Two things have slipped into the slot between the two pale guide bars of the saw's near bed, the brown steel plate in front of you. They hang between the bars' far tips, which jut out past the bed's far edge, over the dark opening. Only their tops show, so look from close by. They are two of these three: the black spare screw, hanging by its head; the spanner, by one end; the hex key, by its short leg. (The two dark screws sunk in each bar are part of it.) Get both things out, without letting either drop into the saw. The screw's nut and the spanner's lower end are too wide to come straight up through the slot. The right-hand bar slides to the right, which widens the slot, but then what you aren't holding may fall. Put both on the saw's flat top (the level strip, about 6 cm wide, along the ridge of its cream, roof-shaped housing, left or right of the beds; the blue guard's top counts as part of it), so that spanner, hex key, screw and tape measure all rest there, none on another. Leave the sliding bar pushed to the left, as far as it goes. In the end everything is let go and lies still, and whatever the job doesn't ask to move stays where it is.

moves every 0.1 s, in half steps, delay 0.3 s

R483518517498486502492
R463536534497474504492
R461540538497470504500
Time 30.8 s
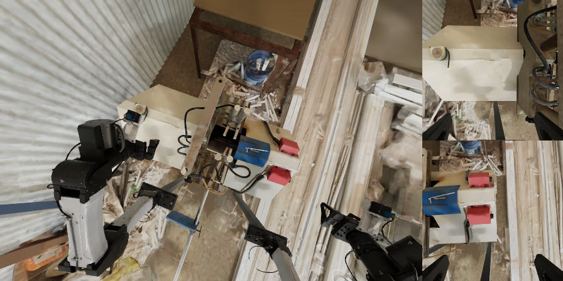C582 R604636206517587547593502462095 L439639270516588546594500467095

R455542545499466504492
R454540553502462502492
R457536549504464503500
R454540553501462504492
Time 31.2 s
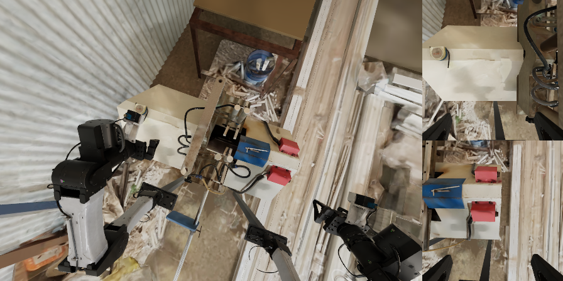C582 R600642209511589545596503471085 L439639270516588546594500467095

R452540554503460505492
R454536551503462505495
R450540552501462506491
R448542554503460507492
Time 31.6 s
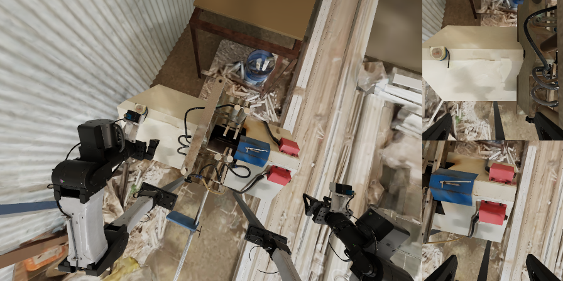C582 R594649215502590544599504488074 L439639270516588546594500467095

R451538548503462507500
R449542548501460506492
R446542551501458506492
R447536545501462506495
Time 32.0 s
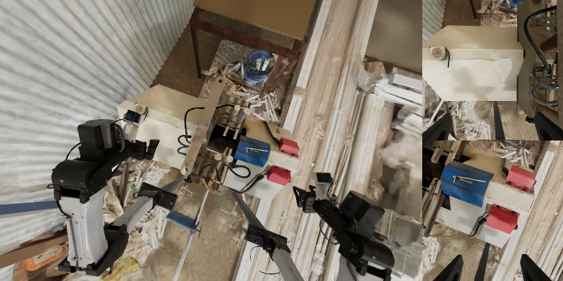C582 R587656222492590542600506506064 L439639270516588546594500467095

R443544545501460506492
R441544544501460506492
R444540543501462506500
R441544544501462506495
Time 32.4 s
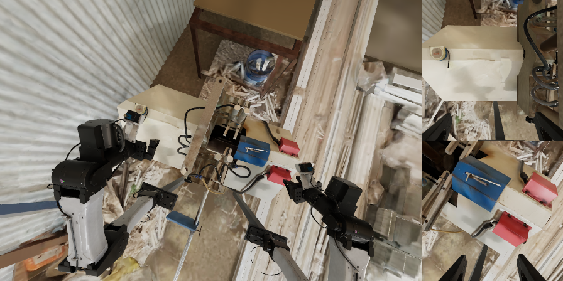C582 R580663228484591538597508524055 L439639270516588546594500467095

R441544546503462507495
R439542546503462507500
R434544549503460505494
R434542551503460505494
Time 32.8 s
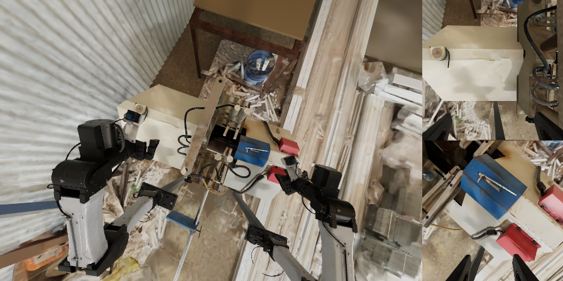C582 R573670234476592533591509540046 L439639270516588546594500467095

R436534551505462505500
R435532553507460505495
R433532553505460505495
R436532549505460507500
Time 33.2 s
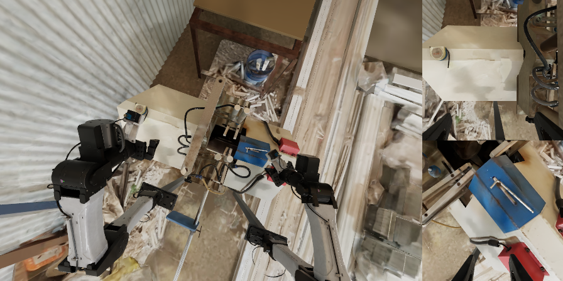C582 R564680241470592525582511556039 L439639270516588546594500467095

R434536549503460507494
R433540545503460507494
R433538543501462506500
R430540540501460506495
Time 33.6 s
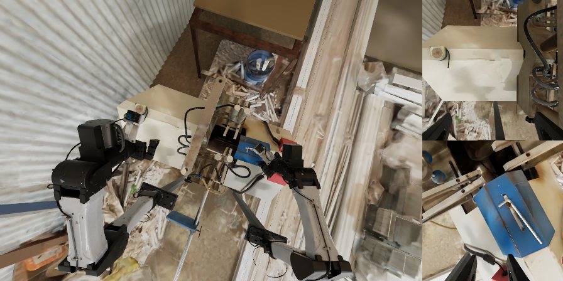C582 R556687248466592520571511570033 L439639270516588546594500467095

R428542538499458506495
R434540529497460506500
R431546520495464505500
R428548513495468503500
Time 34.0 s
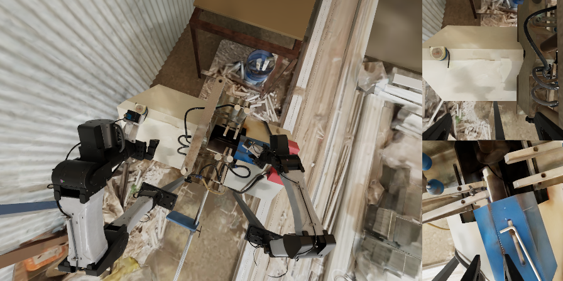C582 R547694256463592515557510581026 L439639270516588546594500467095

R442536504493478505500
R442538504493480503500
R447536503493482503500
R448536505496484501500
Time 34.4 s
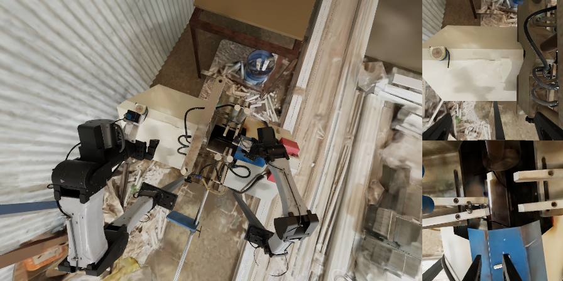C582 R538702263462592510543508590024 L439639270516588546594500467095

R460530497494486501500
R467526494494488501500
R472520499496490501500
R474522499496492501500
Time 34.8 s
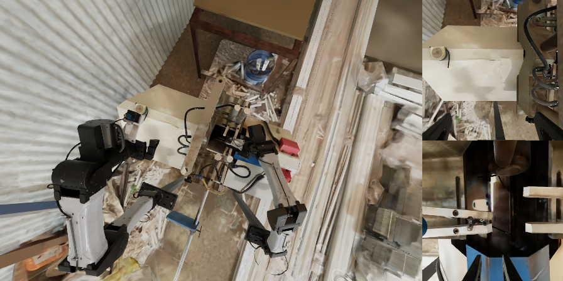C582 R531707264461592506536509593024 L439639270516588546594500467095

R474524495494492501500
R475524493494492501500
R479522494494492499500
R479520494494492499500
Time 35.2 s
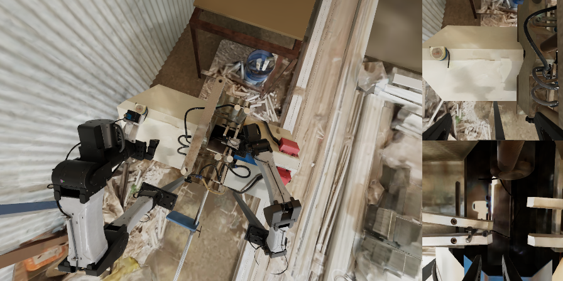C582 R528710266461592506533508594024 L439639270516588546594500467095

R479518494494492499500
R483518491494492499500
R488516488494494499500
R492514486492496499500
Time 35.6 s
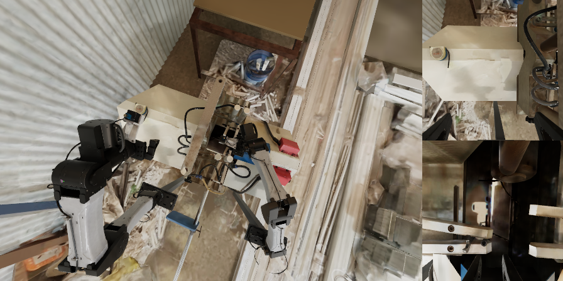C582 R525712267461592505531507595024 L439639270516588546594500467095

R494512487492496501500
R494512487492496501500
R494512487492496501500
R494512487492496501500
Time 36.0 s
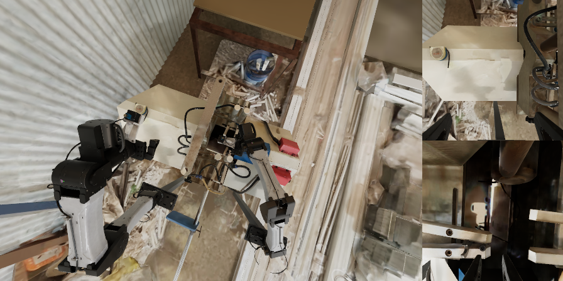C582 R524712267462592506529507595024 L439639270516588546594500467095

R494510487494496501500
R494510487494496501500
R494510487492498501500
R495510485492498501500
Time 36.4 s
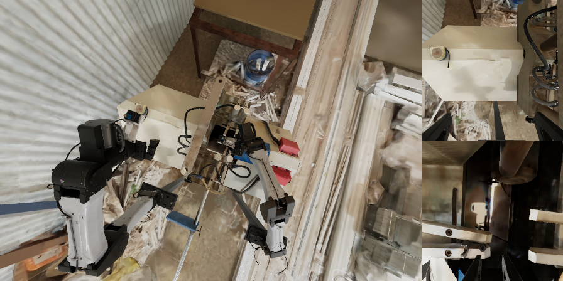C582 R524712267462592505529507595024 L439639270516588546594500467095

R495510485492498501500
R494510487492498501500
R494510487492498501500
R494510487492498501500
R494510487494498501500
R494510487494498501500
R494510487494498501500
R494510487494498501500
R494510487494498501500
R494510487494498501500
R494510487494498501500
R494510487494498501500
R494510489494498501500
R496510489494498501500
R495506493
R496500497
R496496499
R496494501
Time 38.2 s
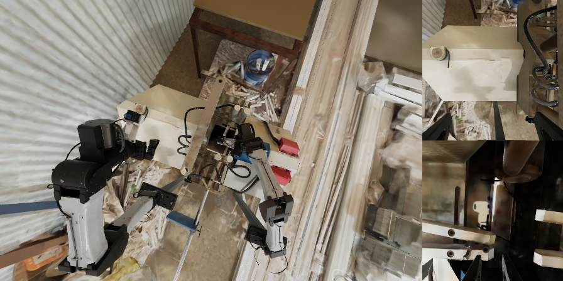C582 R524714266462593503529509595024 L439639270516588546594500467095

R496494501
R494500499
R494504497497498504500
R493510495
R493514493493498505500
R493516493493498503500
R495518493493498503500
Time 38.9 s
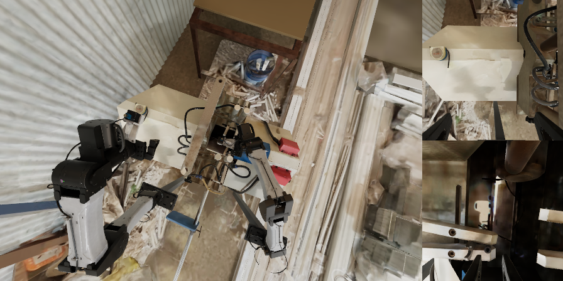C582 R524715265462593502529510595024 L439639270516588546594500467095

R495514495
R494510497497498504500
R494510497
R495514495495500503500
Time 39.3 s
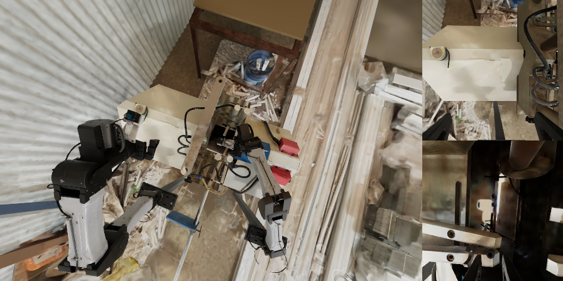C582 R524718264463593498528513595024 L439639270516588546594500467095

R495518495
R495520493495500503500
R497520493495500503500
R497518493495500503500
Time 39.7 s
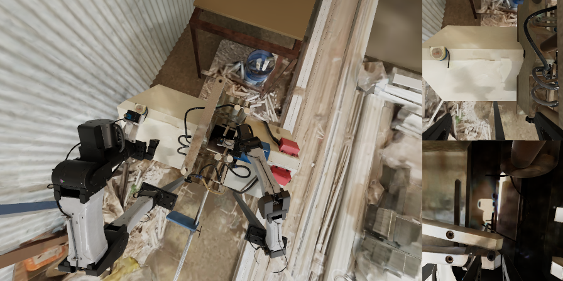C582 R524720264463593497528515595024 L439639270516588546594500467095

R497522491493500503500
R497524491493500503500
R497518493
R500500500500500500500
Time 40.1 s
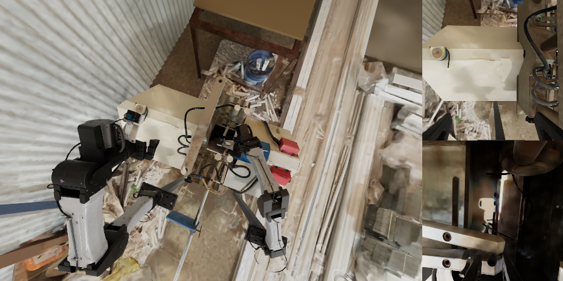C582 R524722263463593495528516595024 L439639270516588546594500467095

R500500500
hold
hold
R500500500500500500495
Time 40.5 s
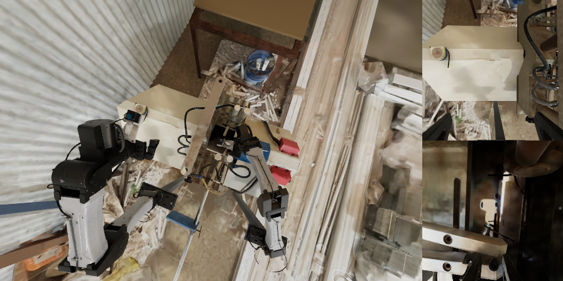C582 R523723263462592495528517594024 L439639270516588546594500467095

R502500500500500500495
R502500500500500500495
R502500500500500500495
R502500500500500500495
R502500498500500500495
R502500498498500500495
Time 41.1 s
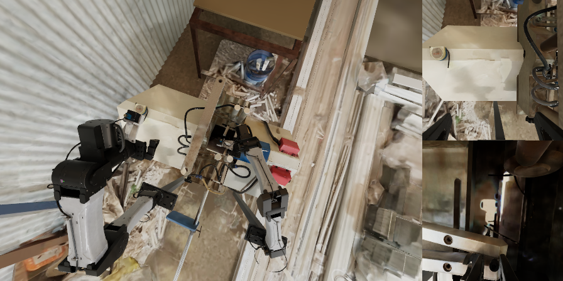C582 R523723263462592495528517594018 L439639270516588546594500467095

R501500496498500500495
R501500494498500500495
R501500494498500500495
R501500494498500500495
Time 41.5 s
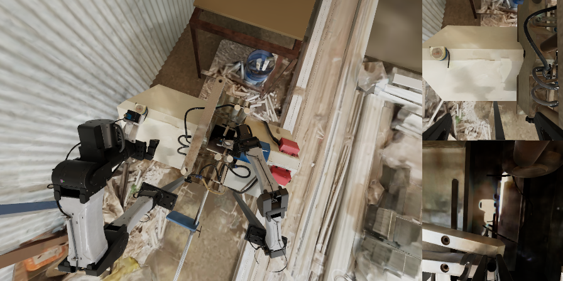C582 R523723263462592496528516595011 L439639270516588546594500467095

R501500494498500500495
R501502494496500499509
R504500503500500500500
R506500511504502499500
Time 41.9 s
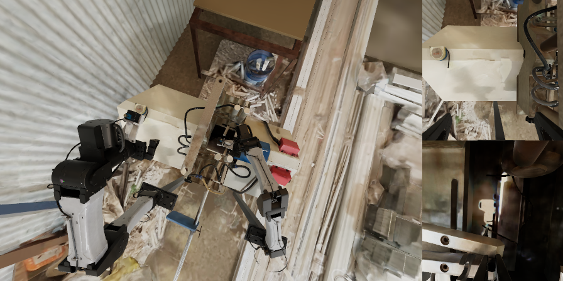C582 R523723264462592496528516595010 L439639270516588546594500467095

R511500520507502497500
R513500527511502496500
R516498535513502494500
R517498542517502495500
R518498546518504493500
R518498546519504493500
R520484548521504496500
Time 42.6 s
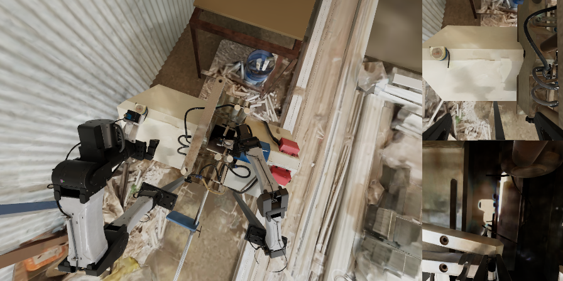C582 R523723264462593497528515595010 L439639270516588546594500467095

R520470544519504497500
R518430534518504501500
R515392527518504503500
R512356523519506507500
